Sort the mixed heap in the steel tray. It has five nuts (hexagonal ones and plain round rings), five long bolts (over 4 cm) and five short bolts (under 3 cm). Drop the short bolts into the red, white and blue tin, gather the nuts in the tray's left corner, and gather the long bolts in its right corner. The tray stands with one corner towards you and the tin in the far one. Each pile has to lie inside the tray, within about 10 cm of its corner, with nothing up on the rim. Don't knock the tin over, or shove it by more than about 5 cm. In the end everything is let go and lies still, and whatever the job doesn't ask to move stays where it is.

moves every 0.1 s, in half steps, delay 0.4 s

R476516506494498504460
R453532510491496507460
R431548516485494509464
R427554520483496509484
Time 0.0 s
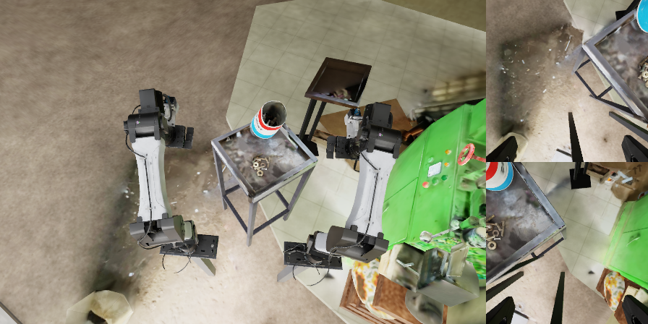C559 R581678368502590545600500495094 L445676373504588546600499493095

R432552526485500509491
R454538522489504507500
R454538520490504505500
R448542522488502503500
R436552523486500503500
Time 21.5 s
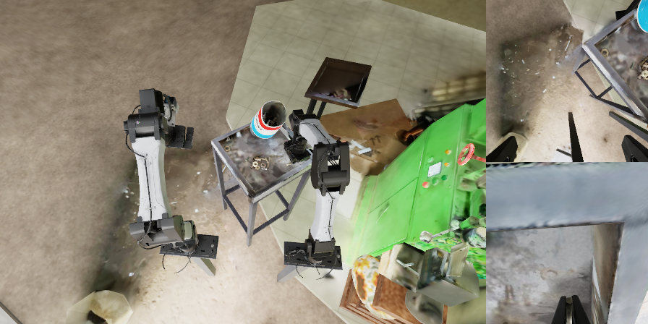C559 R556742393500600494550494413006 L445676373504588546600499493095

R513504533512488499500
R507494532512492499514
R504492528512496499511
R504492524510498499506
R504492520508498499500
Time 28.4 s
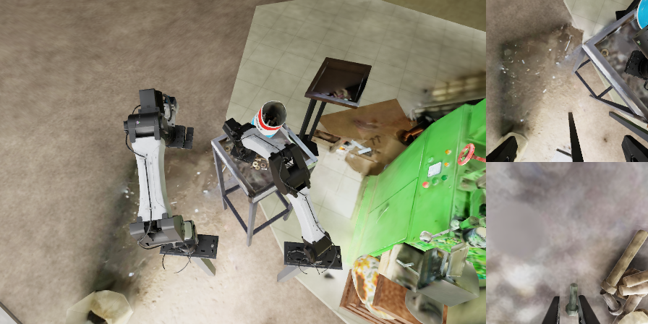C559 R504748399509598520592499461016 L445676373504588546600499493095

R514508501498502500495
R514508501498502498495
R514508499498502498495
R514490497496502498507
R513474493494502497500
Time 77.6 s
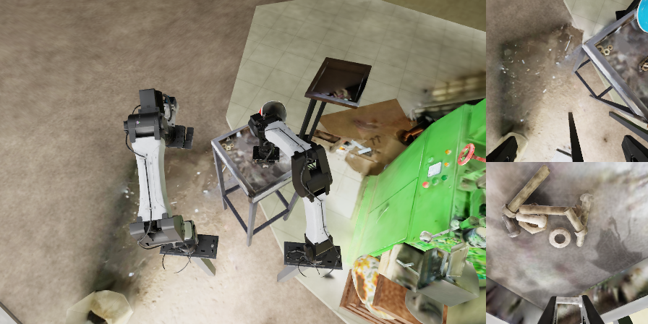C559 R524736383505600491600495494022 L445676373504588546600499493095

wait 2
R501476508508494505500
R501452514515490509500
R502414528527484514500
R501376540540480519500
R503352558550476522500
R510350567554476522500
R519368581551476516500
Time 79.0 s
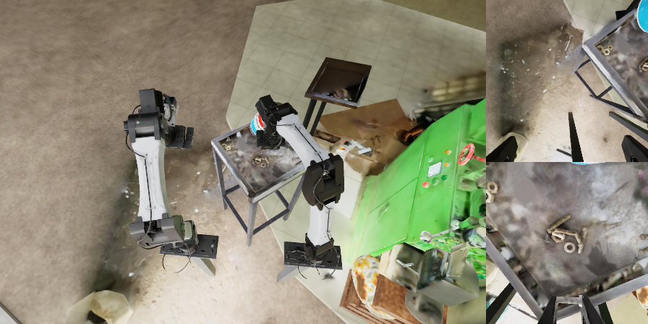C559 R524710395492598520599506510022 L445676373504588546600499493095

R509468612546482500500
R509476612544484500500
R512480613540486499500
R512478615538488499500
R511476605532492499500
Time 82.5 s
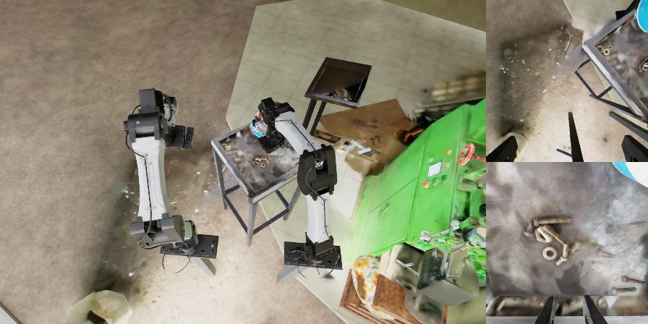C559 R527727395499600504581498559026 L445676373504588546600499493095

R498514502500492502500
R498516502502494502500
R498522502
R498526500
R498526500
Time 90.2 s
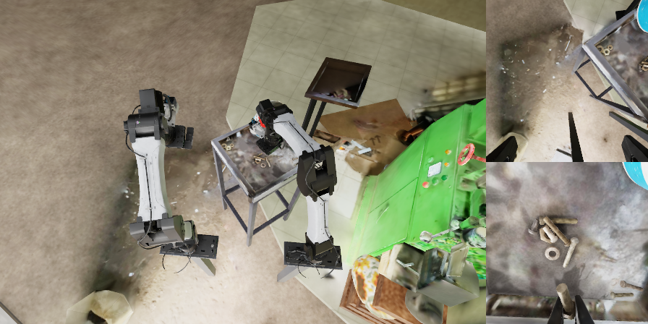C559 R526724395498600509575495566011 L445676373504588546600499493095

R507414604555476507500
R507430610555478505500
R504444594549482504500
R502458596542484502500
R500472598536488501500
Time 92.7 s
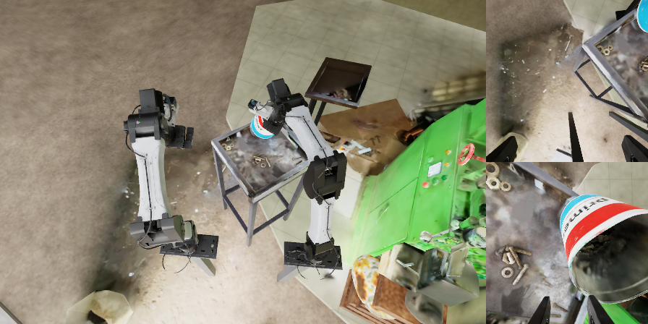C559 R526705410488592536549474583033 L445676373504588546600499493095

R492554454477482490500
R493554462479484492500
R493572464475482488500
R495584464471480488500
R495578470473482488500
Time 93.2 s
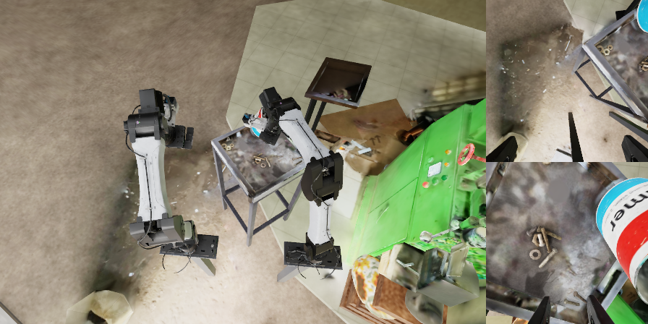C559 R524712399492597522539482590033 L445676373504588546600499493095

R498572472475484490500
R498560474477484492500
R498550476481486494500
R498544480484488495500
R498534482486490497500
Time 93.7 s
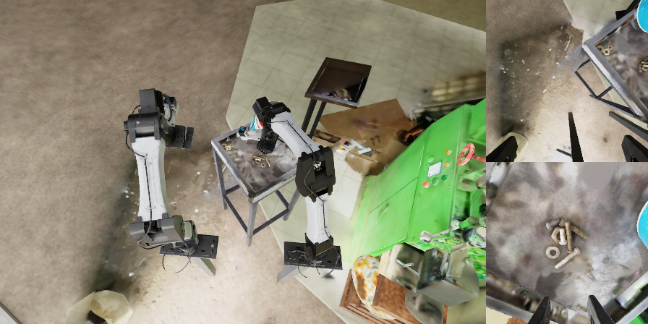C559 R523726395499600506530494595033 L445676373504588546600499493095

R499528484490492499500
R499526488492494501500
R499524488496494500500
R499528490
R497530492
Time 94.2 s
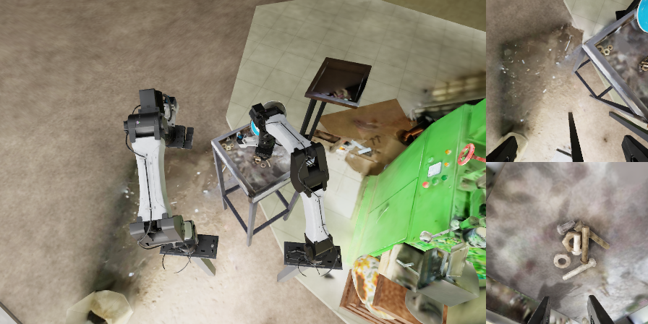C559 R522733393502600498525501597033 L445676373504588546600499493095

R496526496
R496518498
R498516496
R498512496
R498512494
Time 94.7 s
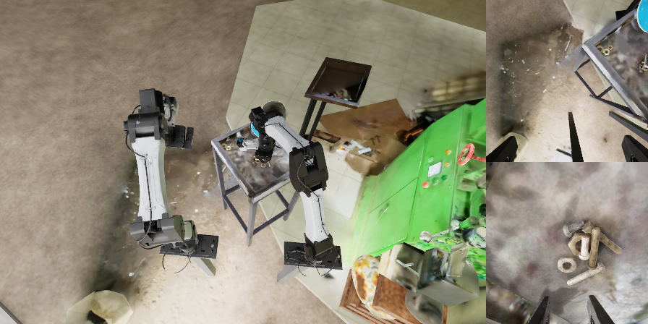C559 R523737392503600497524502597033 L445676373504588546600499493095

R498510494
R499510494
R499512494
R499512494
R499510494
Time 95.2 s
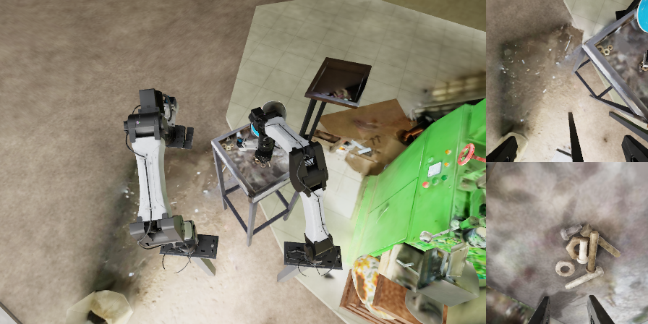C559 R522737392503600498524501597033 L445676373504588546600499493095

R499510494
R499510494
R499510494
R499510494
R498528494498498502500
R496546494500498500500
R496558494502498502500
R494558502506498503500
R495542506508500505500
R493528513508500505500
R493516513508500503500
R495512510506500503500
R496516504
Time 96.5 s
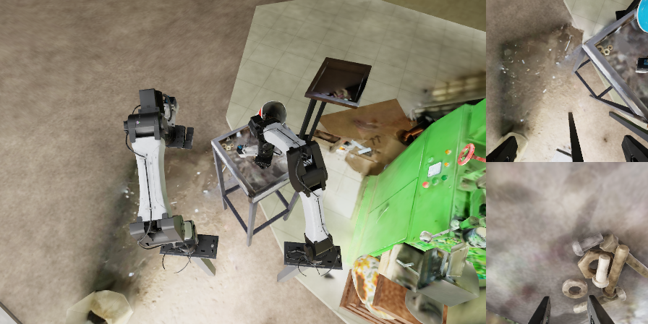C559 R523746390503600496523503597033 L445676373504588546600499493095

R498522504
R498522504504500502495
R498520504504500502495
R496520502502500502494
R498520502502500502494
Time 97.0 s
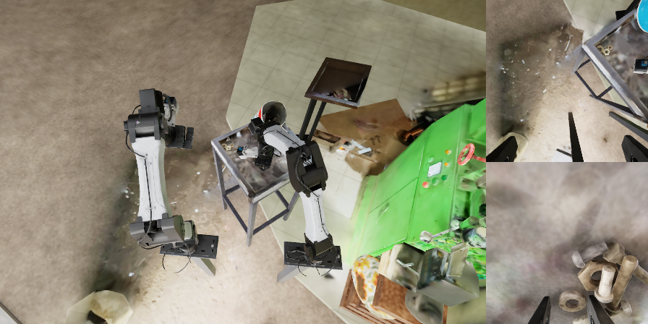C559 R523748390502600498523501597033 L445676373504588546600499493095

R498520502502500502494
R498520502502500502494
R498520504502500502494
R498520504502500502494
R500520504502500500495
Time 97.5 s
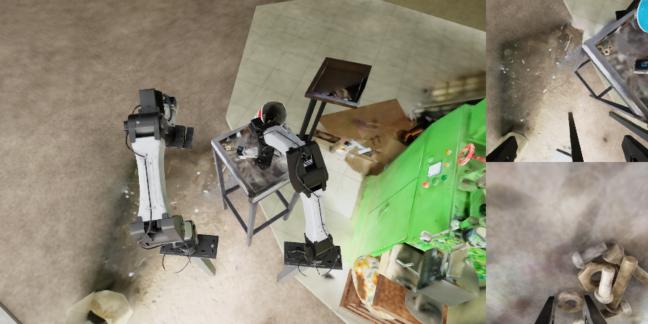C559 R522748390502600499523501597024 L445676373504588546600499493095

R500520504502500500495
R499498506500500500507
R499474508498500498500
R499438508496500498500
R499404506494500497500
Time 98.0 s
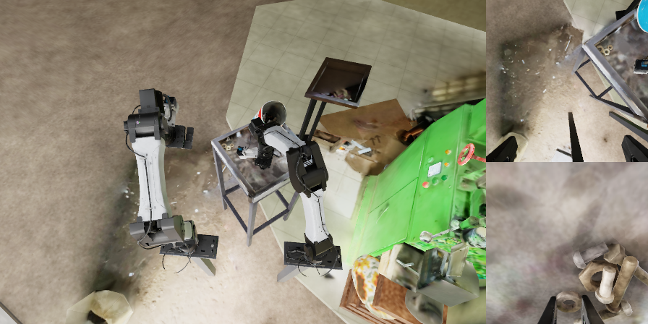C559 R522748390502600499523501597022 L445676373504588546600499493095

R502418498
R507452487494500497500
R512486477490500495500
R510494481494500497500
R507494487
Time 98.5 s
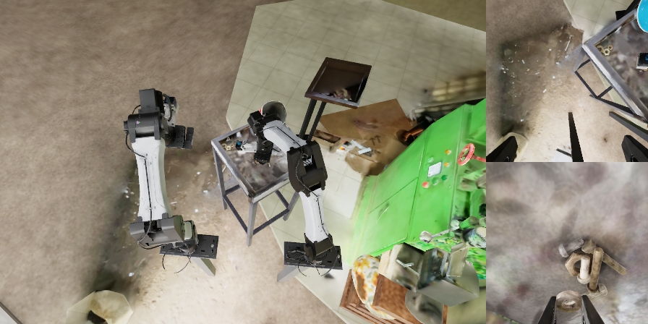C559 R520738394501600501523499597022 L445676373504588546600499493095

R505494492
R505492494
R504492496
R504492496
R504492496
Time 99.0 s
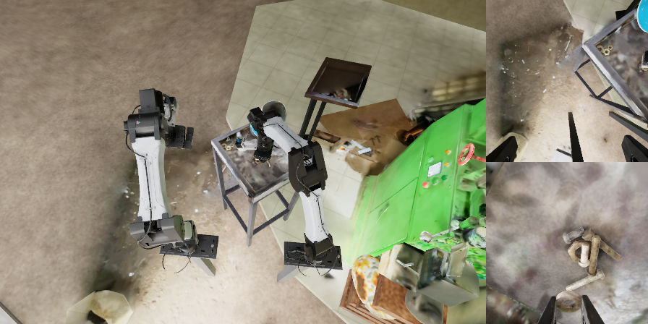C559 R521737392503600497523502597022 L445676373504588546600499493095

R504490496
R504492496
R504492496
R504492496
R504492496
R484492505502506504500
R467492515507514507500
R440492531509522515500
R417494545514530523500
R427498540512526523500
R423502541510530525500
R418500547510532529500
R426498548510528527500
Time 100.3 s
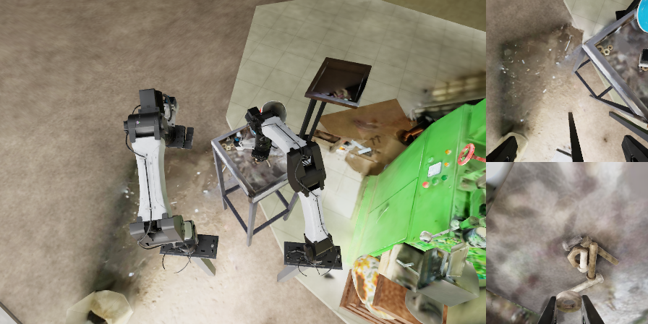C559 R516737394500600500529500596022 L445676373504588546600499493095

R420500549508530529500
R414502549509532533500
R424500547508528529500
R418506547507528532500
R410508552507530536500
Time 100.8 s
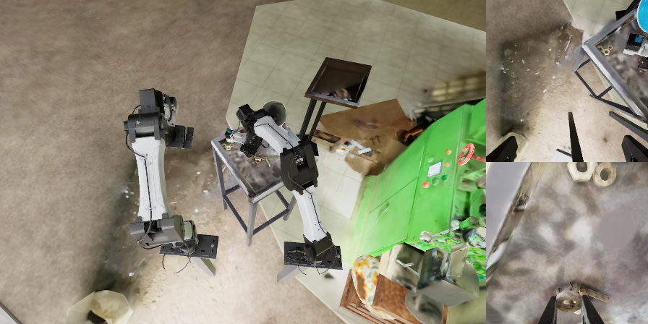C559 R505738400489599505543500590022 L445676373504588546600499493095

R422506549507526532500
R427510544505524532500
R429512544505524532500
R433510544506522530500
R441508539506518528500
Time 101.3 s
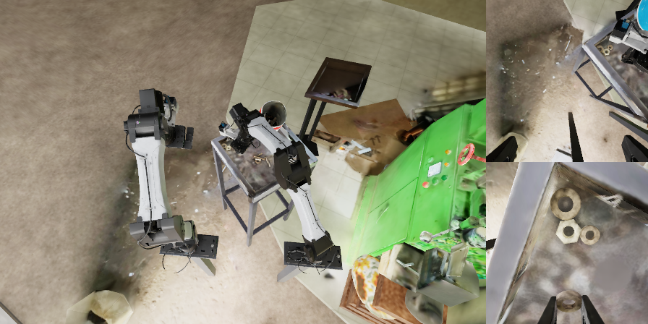C559 R492742406477597511557504582022 L445676373504588546600499493095

R451500532506514524500
R458494530508510519500
R466490525507506515514
R472492520505504514511
R475492518505502512506
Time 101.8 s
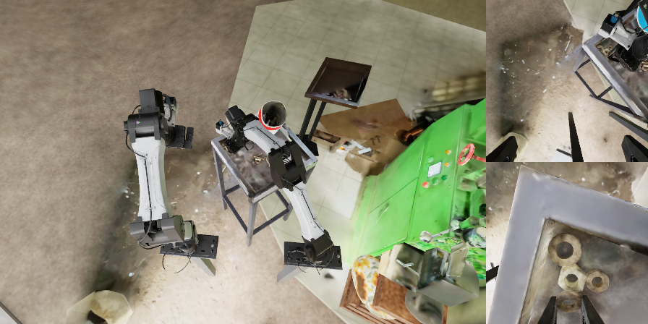C559 R486747410470594513564510576022 L445676373504588546600499493095

R477492518505502512500
R477490518507502511500
R477490518507502511500
R502470500502502504500
R525450482498504496500
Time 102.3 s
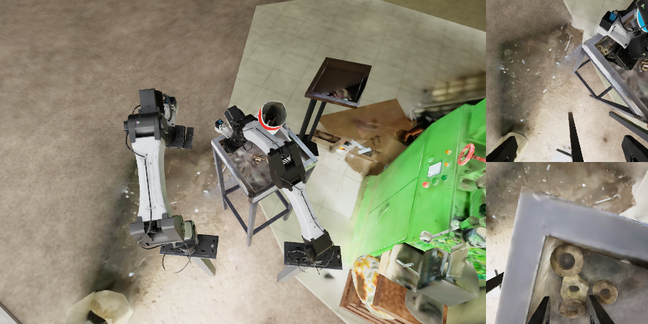C559 R484747411467593514566512574033 L445676373504588546600499493095

R549438466493504489500
R565422460493506483500
R571414462495506482500
R556432477499504486500
R568450476497504484495
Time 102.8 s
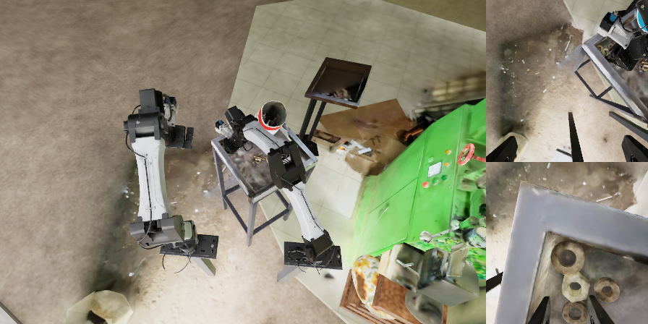C559 R486746408470595511567513573033 L445676373504588546600499493095

R580464473494504480495
R593464466492506477494
R574460478497504484500
R575460482497504486500
R579466481497504484500
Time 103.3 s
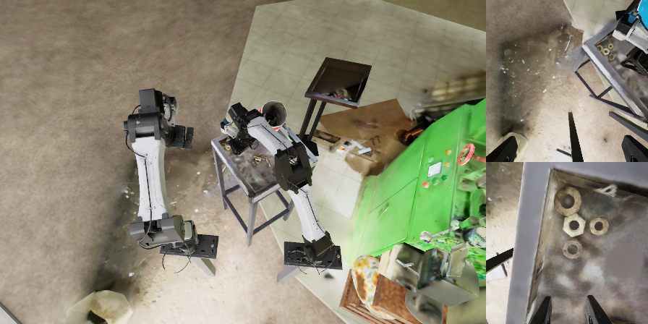C559 R495738401479598507569510572030 L445676373504588546600499493095

R592472474492504481500
R575472482497504484500
R571476488497502486500
R566480492497502488500
R564484495495502488500
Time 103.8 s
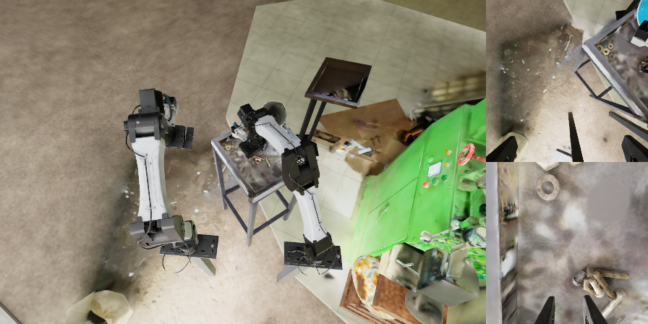C559 R509736395491600500572507569026 L445676373504588546600499493095

R562484497495502488500
R552484498497500490500
R538484497499500494500
R524492498
R516498499
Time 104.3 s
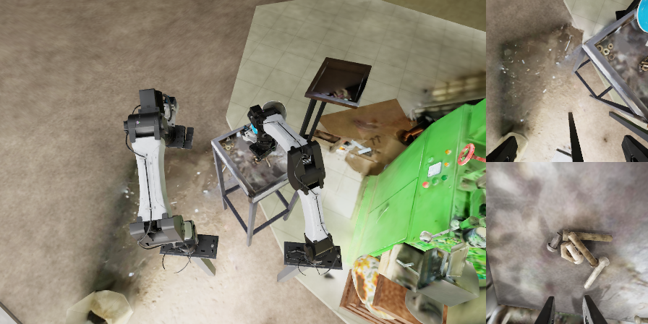C559 R521736393500600493573505568026 L445676373504588546600499493095

R512500503
R509500509508500501500
R507500513510502501500
R507498513510502501500
R505490516510502501500
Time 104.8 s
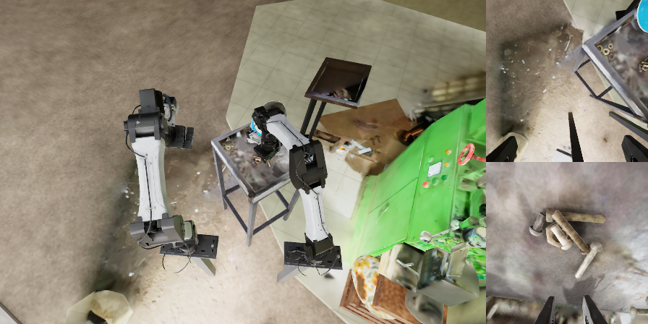C559 R525738391504599489573505568026 L445676373504588546600499493095

R505486516510502503500
R505482516510502503500
R505482514508502501500
R505480514508502501500
R505480514508502501500
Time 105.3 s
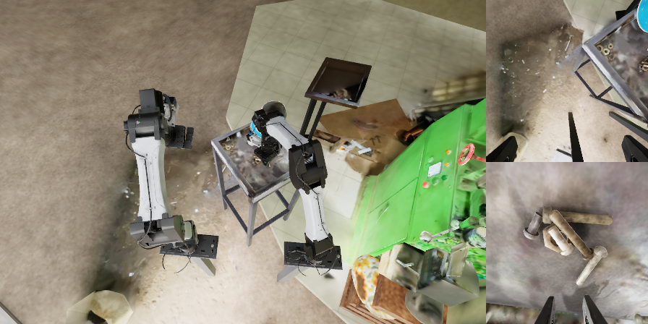C559 R526741390504599489573504568026 L445676373504588546600499493095

R505480514508502501500
R505480514508502501500
R505480512508502501500
R505480512508502501500
R503482512508502503500
R503486510506502503500
R503488508
R503490508
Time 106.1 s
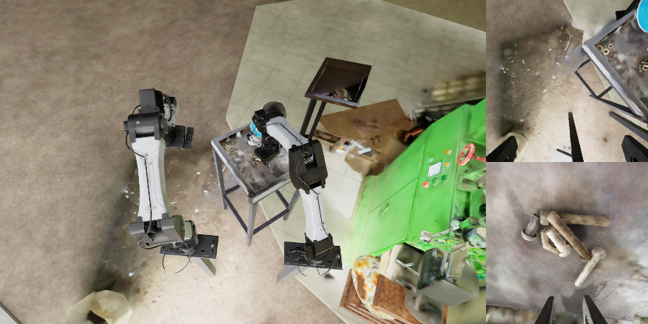C559 R526740391504599490573504568026 L445676373504588546600499493095

R502490506
R502490506
R502490506
R502490506
R502490506
R502490506
R500494502
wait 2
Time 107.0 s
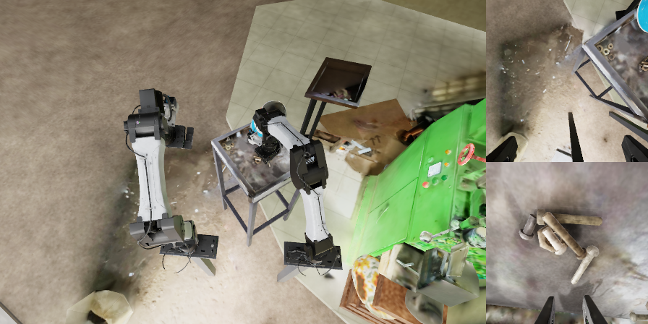C559 R527739392504600492574503567026 L445676373504588546600499493095

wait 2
R501508508504506500500
R502516518508512503500
R502522522508518503500
R504522526510524503500
R502530522510520503500
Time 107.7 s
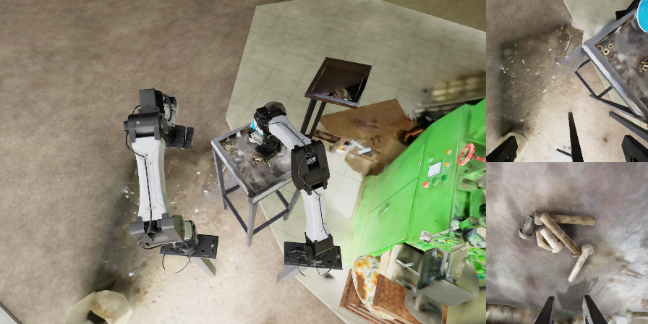C559 R527739393503600493574502567026 L445676373504588546600499493095

R501542514508514503500
R499538508506508503500
R497526512506506503500
R497518514506504503500
R499520508504504502500
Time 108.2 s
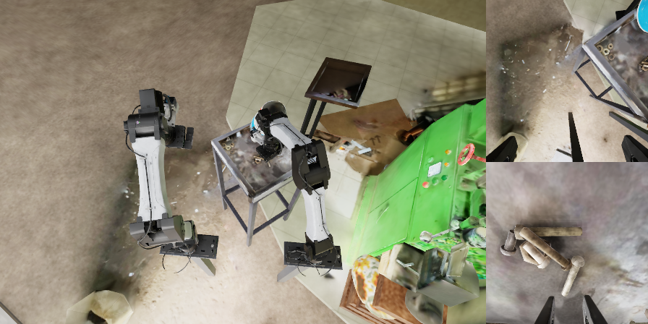C559 R528744394501600497579501561026 L445676373504588546600499493095

R500522502
R502526498
R504524496498504498495
R505522494496504498495
R505520492494504499494
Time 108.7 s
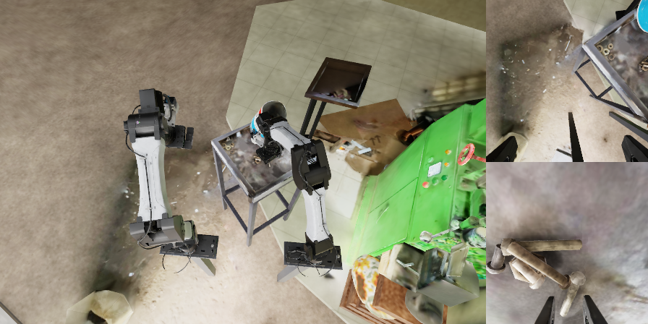C559 R527747396500600501580500561026 L445676373504588546600499493095

R505520490494504499494
R505520490494504497494
R507520489494504497494
R507520489492504497495
R505520488492504499495
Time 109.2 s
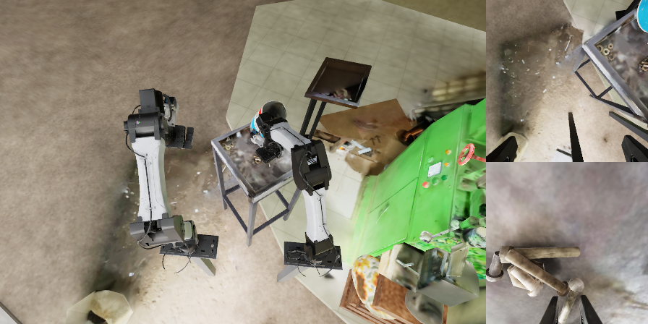C559 R527747397499600503580499561017 L445676373504588546600499493095

R505518488492504499495
R505518490492504497495
R507518489492504497495
R507518489492504497495
R505518492494504499495
